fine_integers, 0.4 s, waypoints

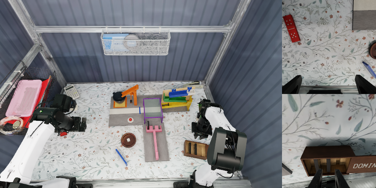R 243 -367 89, -14 -2 -99, -22 -97 5, 20. L 254 284 218, 29 1 -96, 0 -100 -1, 88. Camera -113 -45 925, 63 0 -78, -2 -100 -1
24341,-36748,8896,30810,-3550,-2211,2000,25356,28436,21800,-30976,6,-4670,8808

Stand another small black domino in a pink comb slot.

22030,-36452,7704,31048,-3542,-3919,1992,25370,28427,21819,-30976,-1,-4676,8837
